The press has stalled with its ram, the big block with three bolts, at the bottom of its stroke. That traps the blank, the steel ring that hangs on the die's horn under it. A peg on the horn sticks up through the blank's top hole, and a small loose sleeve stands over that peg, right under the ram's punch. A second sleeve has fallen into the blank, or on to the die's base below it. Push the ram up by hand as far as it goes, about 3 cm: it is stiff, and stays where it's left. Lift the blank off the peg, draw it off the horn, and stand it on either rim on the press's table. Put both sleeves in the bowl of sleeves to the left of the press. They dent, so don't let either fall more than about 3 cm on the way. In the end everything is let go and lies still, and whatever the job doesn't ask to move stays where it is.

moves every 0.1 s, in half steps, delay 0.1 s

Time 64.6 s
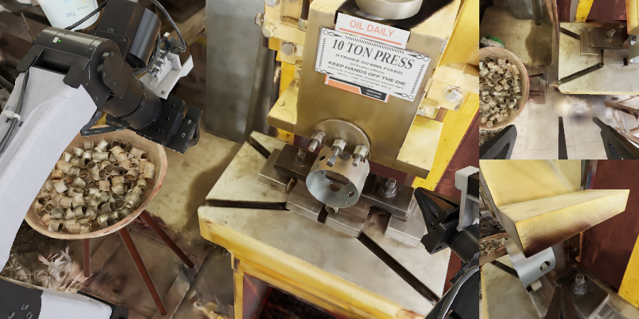C549 R577643360455505589589506545000 L476622367526584547588499453086

R466468533515474498500 L571506508549482472500
R475436513517482489500 L578506508553482467493
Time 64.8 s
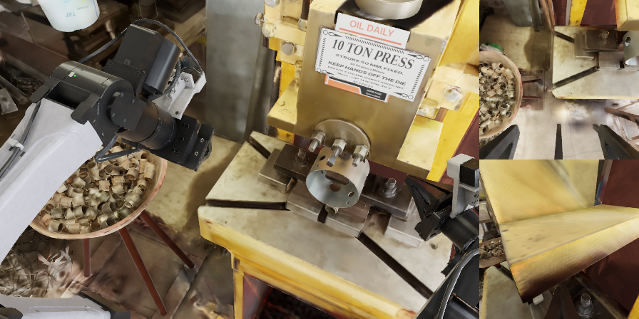C549 R574641362450502587587504550000 L480626365527581551588500453083

R480404505522486482500 L585502511555480464495
R472360496538486462500 L590502508556480461492
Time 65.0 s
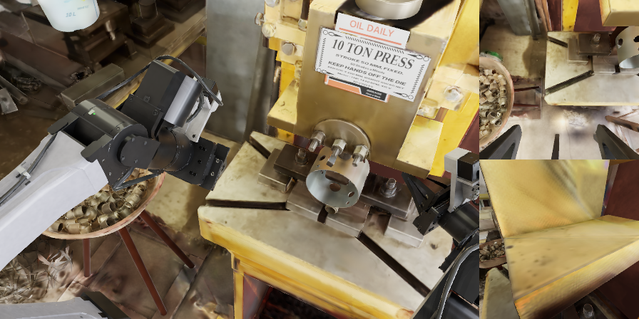C549 R573638364447500585585501553000 L489634362531574559588502452077

R460322489553484446500 L596500507558480457494
R443276476572482427500 L593504506554482457492
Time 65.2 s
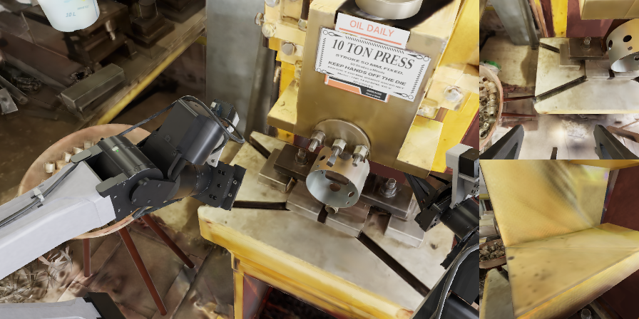C549 R573637364447500585585501553000 L495639360533569564587503451073

R425226466591480408500 L592506504549482458495
R414196457599478398500 L586500506546482457494
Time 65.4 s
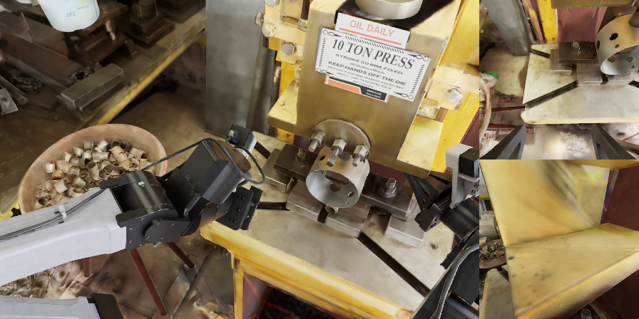C549 R573637364447500585585501553000 L502645358537561570587504451068

R402166448609476390500 L584498502543484459500
R400156444609476390500 L575492500541486460494
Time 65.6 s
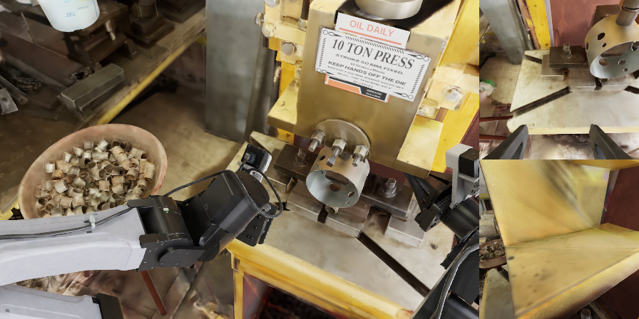C549 R573637364447500585585500553000 L508651356539554575587506451064

R398150441609478390500 L570484499539488460500
R396146438607480391500 L564482498537490461495
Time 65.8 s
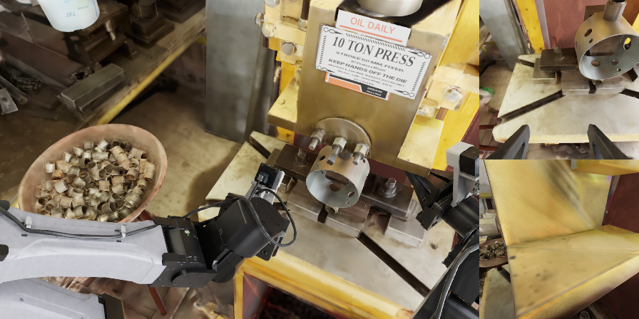C549 R573636364446500584584498554000 L514655355541547579587507451061

R392142435608480393500 L561484495536490463500
R390142432606480394500 L558484495533492466495
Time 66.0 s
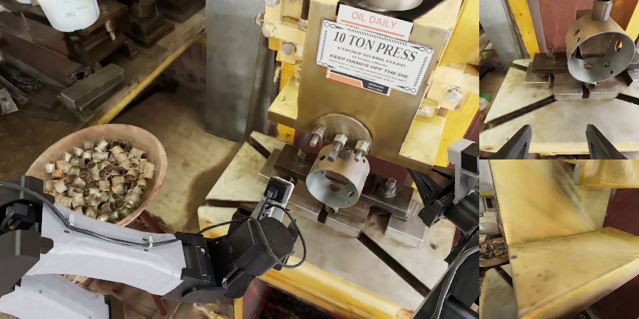C549 R573633364446499584584494554000 L520659353543538582587506452057

R386140430605480395500 L557484493532492468500
R385146428604480398500 L562474494530492465495
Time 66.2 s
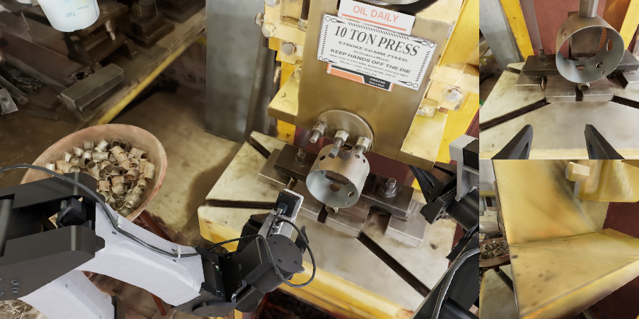C549 R573631364446499584584493554000 L524662352544533584587507452055

R385150428604480398500 L570470495529494463500
R384156426602480399500 L567478498526494465500
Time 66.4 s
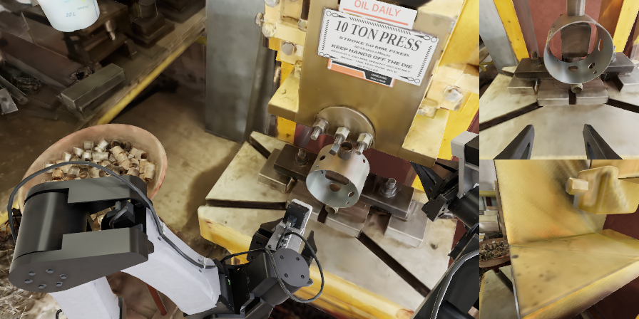C549 R574630364446499584584492554000 L528665351545527585587507452052

R384156426602480399500 L569480505522496467500
R414232448578484424500 L563484518518498472500
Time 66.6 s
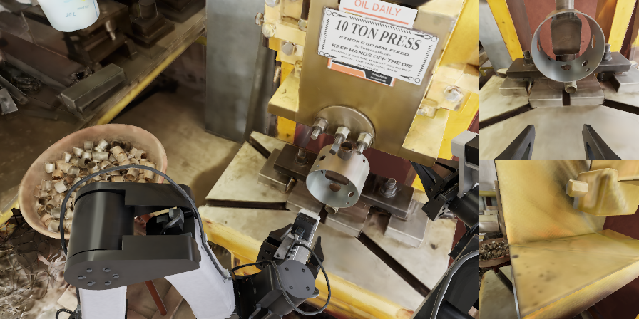C549 R574630364446499584584492554000 L532669351545522586587508452051

R444308471555488447500 L557490531512500478500
R462382481528492473500 L542488537507498481500
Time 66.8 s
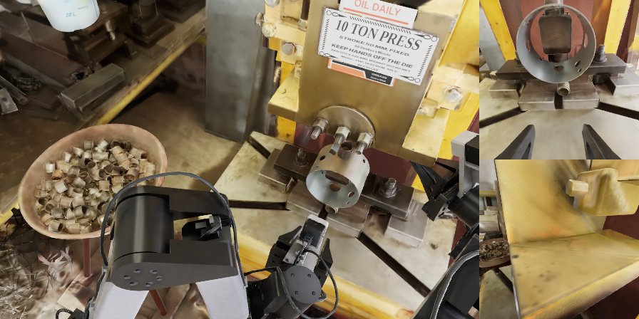C549 R574630364445499584584492554000 L536671352546518587587507452051

R480456491503496498500 L532488541505498485500
R488490491494498509500 L522484529503500486500
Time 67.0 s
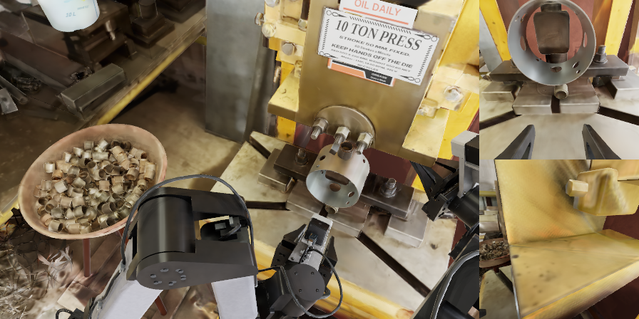C549 R574630364446499584584492554000 L538672354545516588588506453051

R495524491484502519500 L519484516503502489500
R497522492486502516500 L519482507504502491500
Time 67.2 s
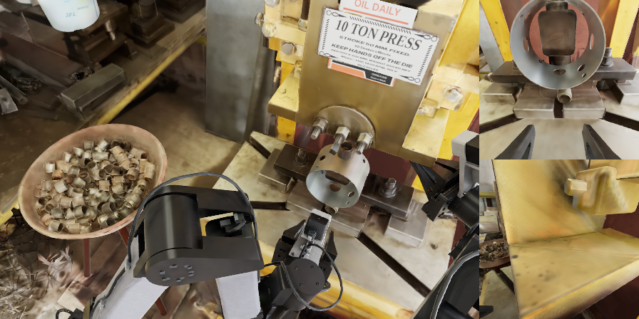C549 R573630364446499584584495554000 L538673357545515588589505454051

R500518496489504512500 L518480506504502491500
R501508497493502507500 L518482506504502491500
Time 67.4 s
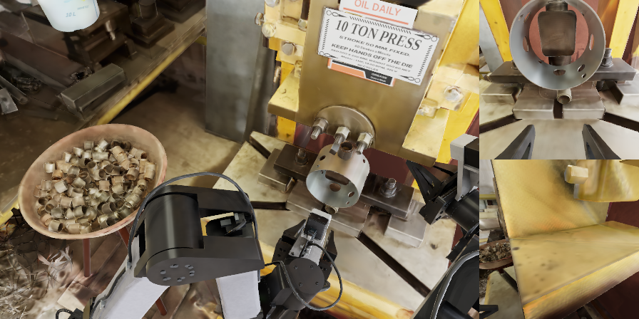C549 R573632364445500584584498554000 L538673357545515588589505454051

R499506498493502507500 L518482506502502492500
R499504498494502506500 L518484506502502492500
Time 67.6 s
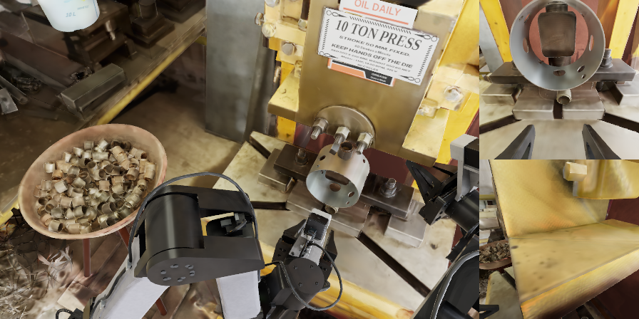C549 R573632364446500584584499554000 L539672357545515588589505454051

R499504498494502506500 L515484505503502493500
R499504498494502506500 L509490504
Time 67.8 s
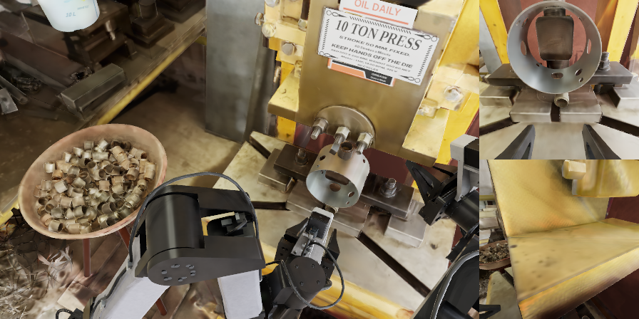C549 R573632364446500584584500554000 L540671357546513588589503454051

R499502498496502505500 L504496502
hold
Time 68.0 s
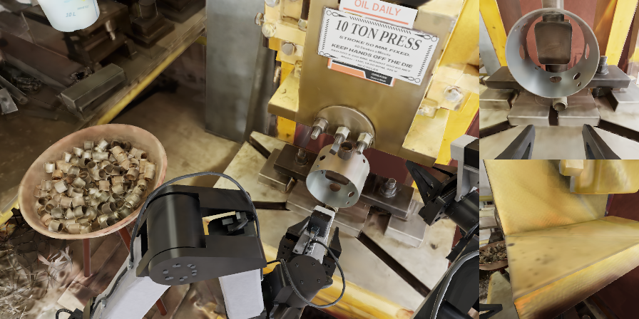C549 R573633364446500584584501554000 L540670357546512588588503453051

R499496498
R499494498
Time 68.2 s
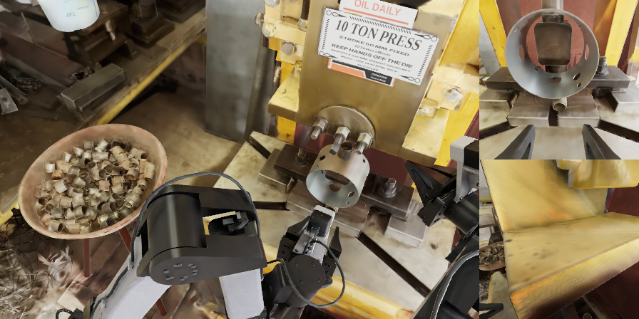C549 R573633364446501584584503554000 L541670357546512588588503453051

R499494498
R499494498
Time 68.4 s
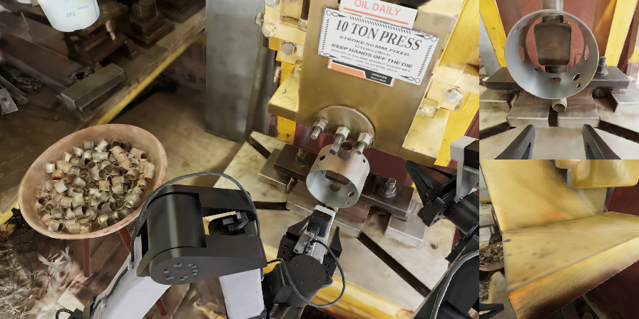C549 R573633363447501584584503553000 L541670357546512588588503453051

R499496498
hold
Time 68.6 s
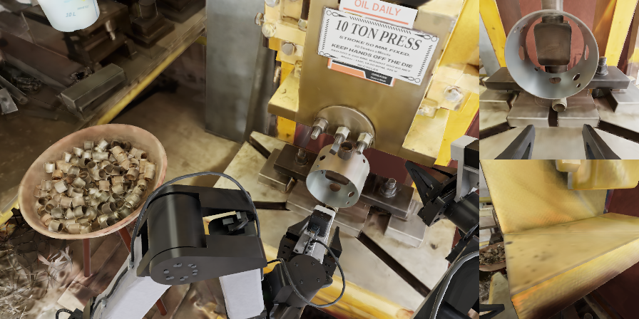C549 R573633363447501584584503553000 L541670357546512588588503453051

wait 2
R499496503
R500492504502504499500
R499440506513502487500
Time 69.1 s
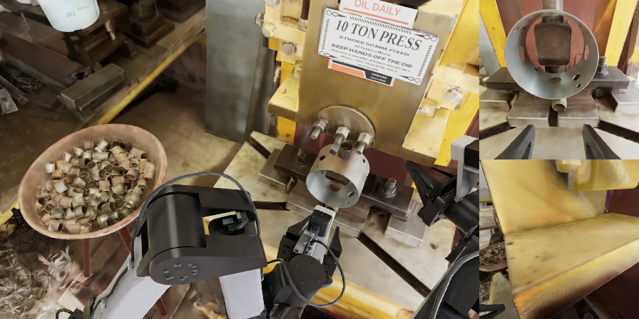C549 R573633363447501585585504553000 L541670357546512588588503453051

R495386503525500475500
R478332495544496454500
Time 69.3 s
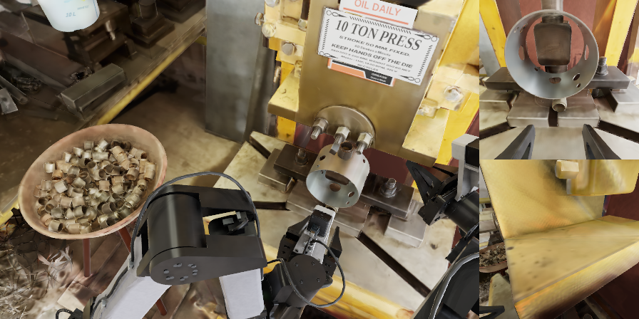C549 R573630363448500585585502552000 L541670357546512588588503453051

R465290489564492437500
R444232474589490412500
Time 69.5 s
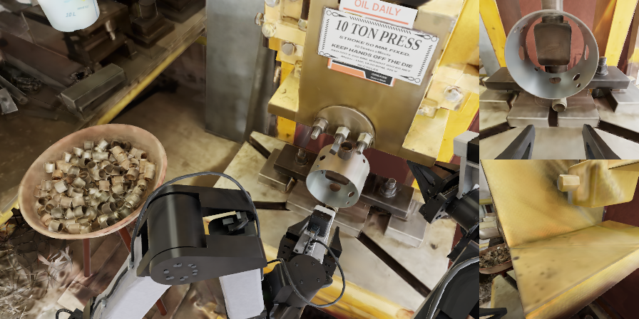C549 R573630363448501585585505552000 L541670357546512588588503453051

R420178458610486389500
R406152447621486380500
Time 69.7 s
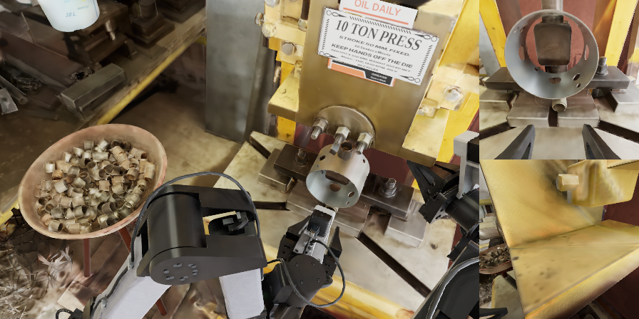C549 R573630363448501585585505552000 L541670357546512588588503453051

R394126436629484371500
R393126434629484373500
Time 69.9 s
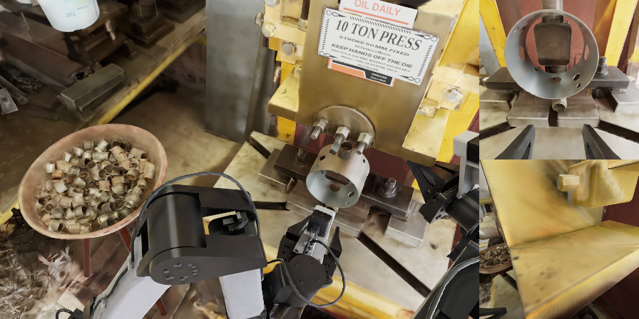C549 R573630363448501585585504552000 L541670357546512588588503453051

R392124433627484374500
R392122433627484374500
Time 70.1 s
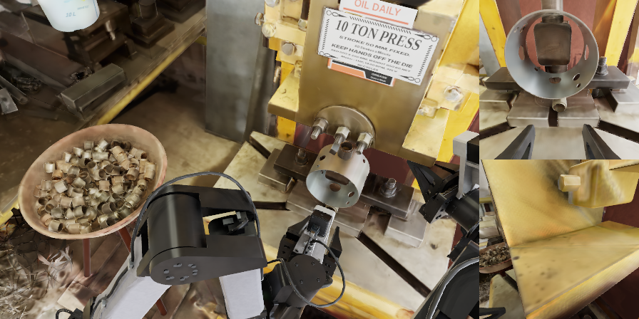C549 R573630363448501585585503552000 L541670357546512588588503453051

R392122433627484374500
R390122432627484374500
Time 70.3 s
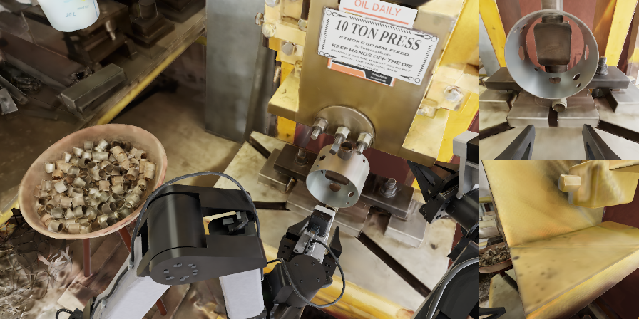C549 R573630363448501585585503552000 L541670357546512588588503453051

R391122431627484374500
R424200457602488402500
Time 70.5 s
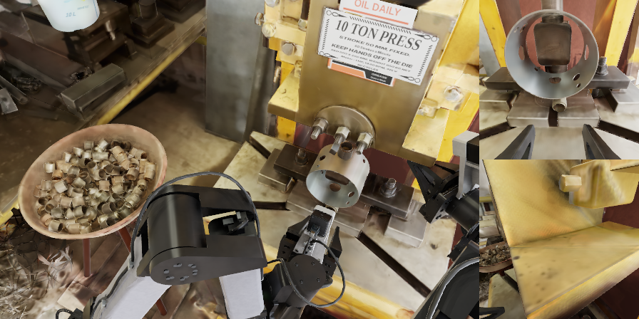C549 R573630363448501586586502552000 L541670357546512588588503453051

R456278482575490428500 L502500499
R478356495549494453500 L507506507
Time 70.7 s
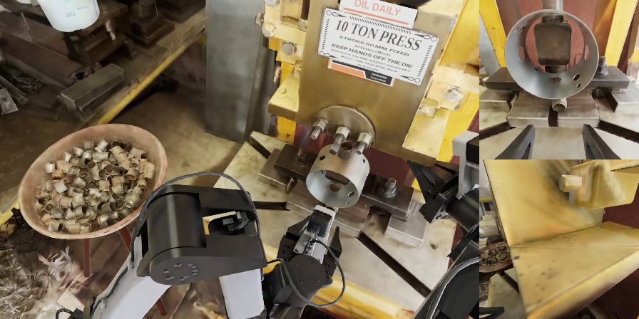C549 R573630363448501586586502552000 L541670357546512588588502453051

R499434506524498478500 L515510517500502500500
R501472506513500490500 L524522539
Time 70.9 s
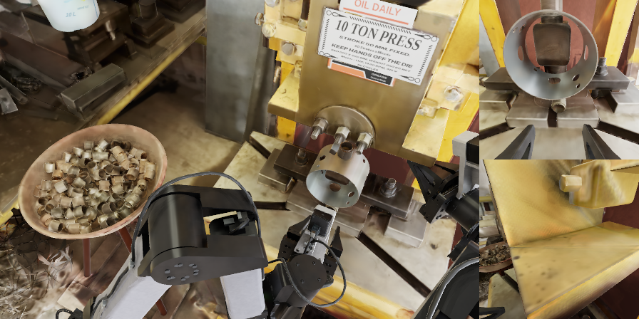C549 R573630363448501585586502552000 L541671358546512588588502453051

R504512507501500502500 L532528555
R503516505501498502500 L527522551
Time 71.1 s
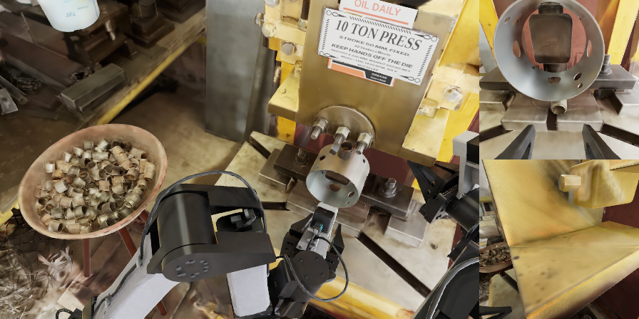C549 R573630363448501586585503552000 L543673361545513588589503454051

R500518504 L521514538501502497500
R500518504 L514500515
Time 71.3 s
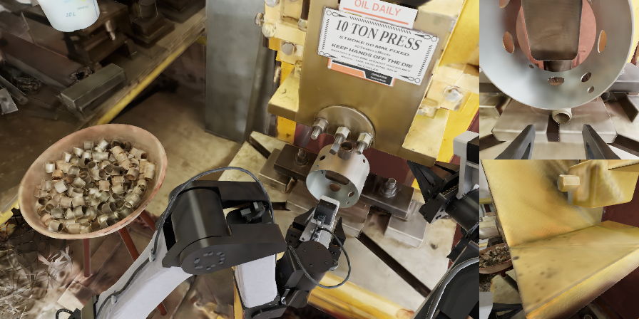C549 R573630363448501586586504552000 L544676367544514589589503455051

R503518505 L513494502
R503518505 L507492496
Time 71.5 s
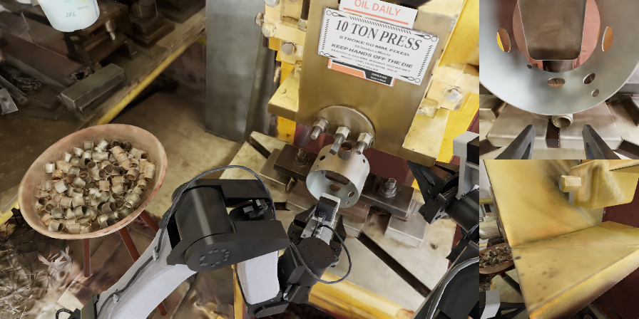C549 R573630363448501586586503552000 L545677368545514589589503455051

R503518505 L505494497
R503518505 L505494497
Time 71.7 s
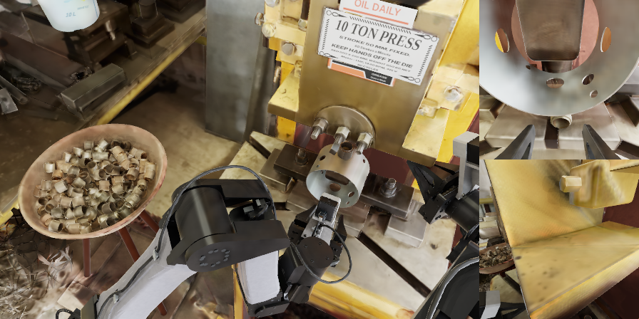C549 R573630363448501586586503552000 L546677368545514588589503454051

R503518505 L505494497
R503518505 L503494498
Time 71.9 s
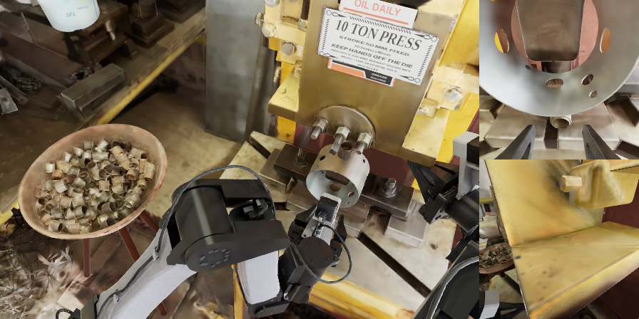C549 R573630363448500586586502552000 L546677368545513588589502454051

R499514503 L503496498
R498506501
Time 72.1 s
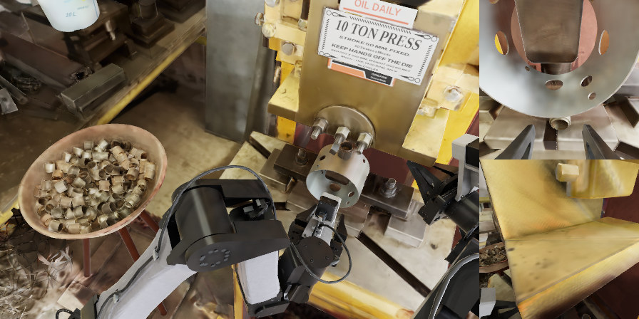C549 R573632363448500586586503552000 L546676368545513588589502454051

hold
hold
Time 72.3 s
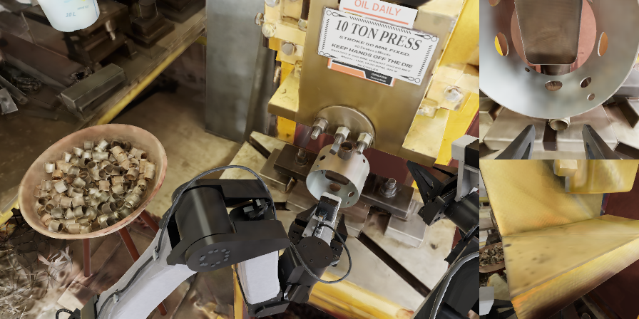C549 R573632364448500586586502552000 L546676368546512588589502454051

L505504504
L509508511
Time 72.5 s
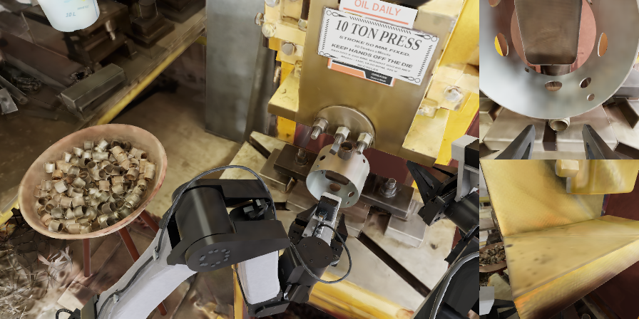C549 R573632363448500585585502552000 L546676368546512588589502454051

L513512520
L512516528
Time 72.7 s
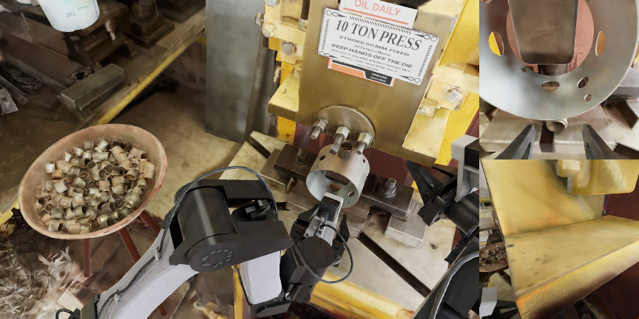C549 R573632363448500585585502552000 L548677369546512588588502453051

L507514531
L505514530
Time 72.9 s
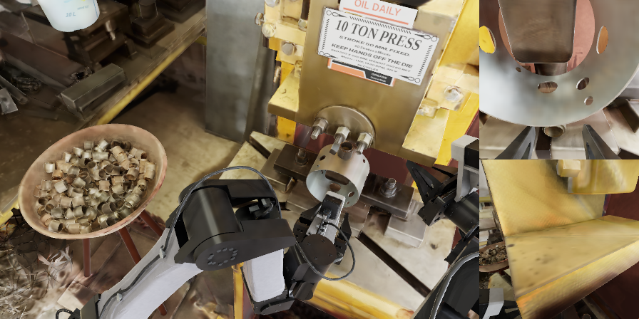C549 R573632363448500585585502552000 L549678370546512588588502453051

L503508520
L500504512
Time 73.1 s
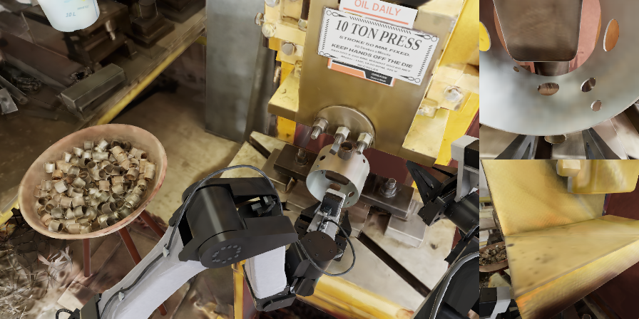C549 R573632363448500585585502552000 L549679372546512588589502454051

L499502506
L498502504
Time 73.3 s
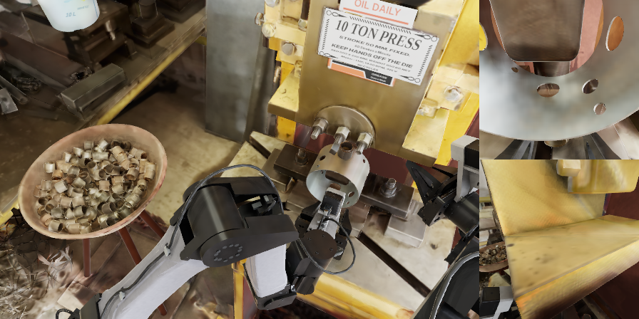C549 R573632363448500585585502552000 L550679373546512588588502453051

L496502505
L496500505
L496500505
L496502505
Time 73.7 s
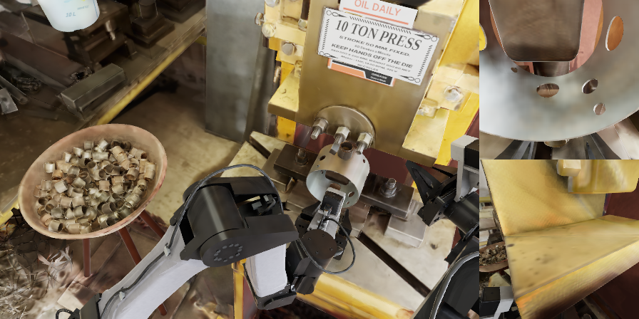C549 R573632363448500585585502552000 L550679373546512588588502453051

hold
hold
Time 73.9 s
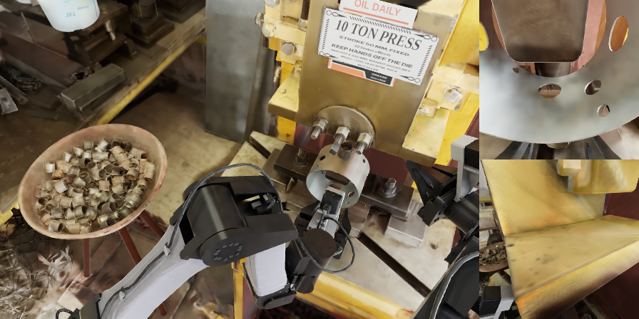C549 R573632363448500585585502552000 L549679373546512588589502454051

hold
L500502500499500503467
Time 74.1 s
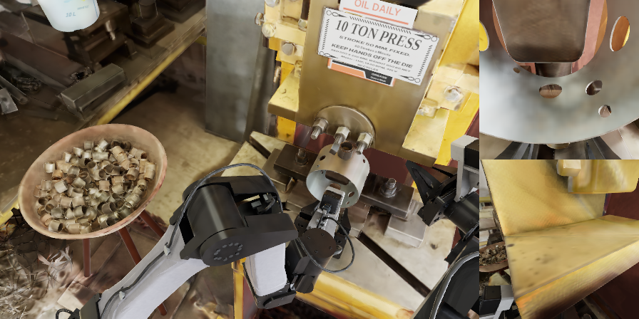C549 R573632363448500585585502552000 L549679374546512588589502454051

L500500500499500503467
L500502500499500503483
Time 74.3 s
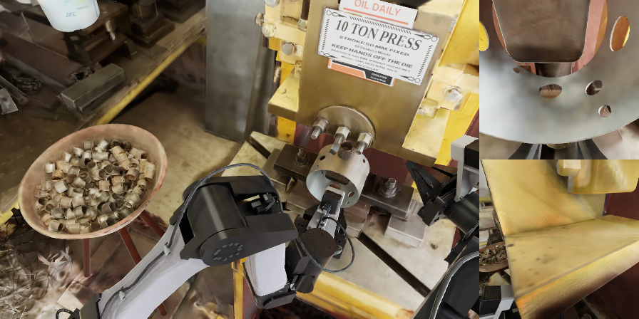C549 R573632363448500585585502552000 L549679374546512588589502454030

L500500500498500501493
L500500500498500501494
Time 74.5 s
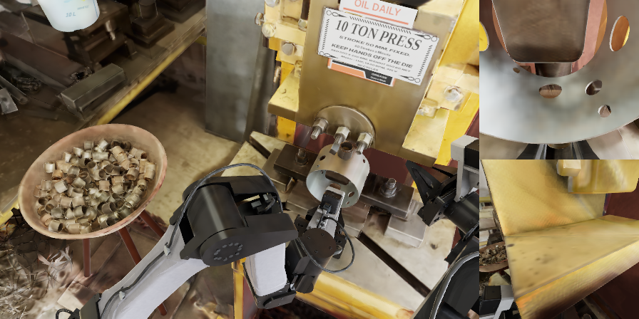C549 R573632363448500585585502552000 L549679374546512588589502453025

L499500498498500501494
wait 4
L484492486500496500486
L469482472500492500490
L453474447498492501490
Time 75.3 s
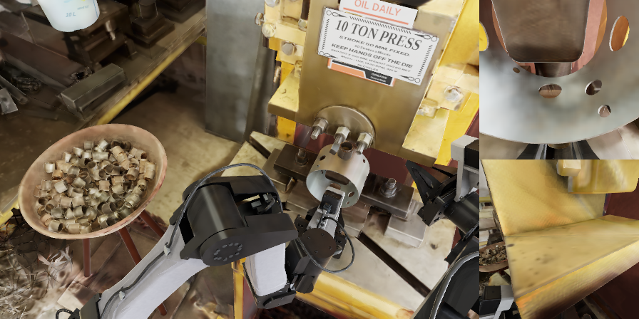C549 R573632363448500585585502552000 L549679373546513588589502454025

L442466425497490499490
L441464419496492500490
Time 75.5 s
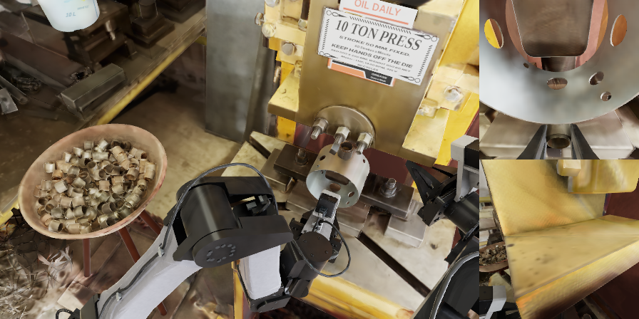C549 R573632363448500585585502552000 L545678369545515588589504454025

L437466428492490503490
R507500484498502497500 L421476464484486505490
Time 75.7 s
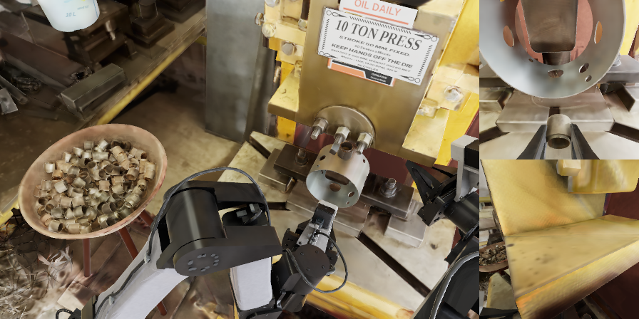C549 R573632363447500585585502552000 L542676362546517587588505453025

R512498469497504495500 L408486491477484509490
R519498451497508492500 L402494509472482512490
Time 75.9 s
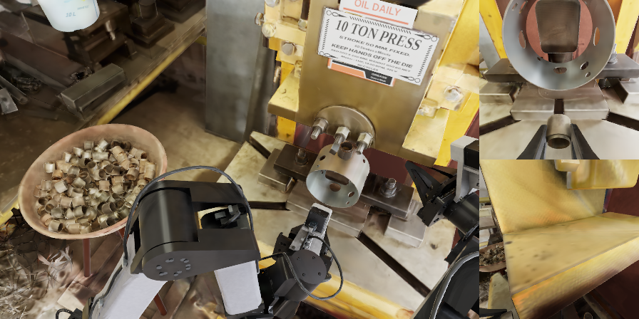C549 R573634363447501585585505552000 L537673359545521587588505453025

R523492434501512490500 L400504517469484514490
R525492430502524487514 L399514520466484517490
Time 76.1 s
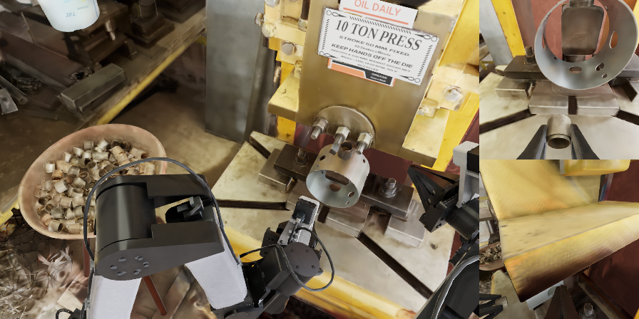C549 R575635361450503586586506550000 L531670360541527587590504457025

R522500437500532486507 L396522518462486519490
R515506444500542486509 L382526519460486520490
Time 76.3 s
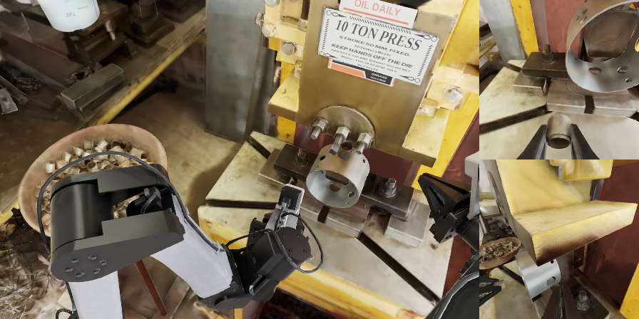C549 R577635356454504589589506545006 L524669362536534587592503461025

R512508448502552485500 L369526520458486519490
R501512448505560485515 L356530526459488518490
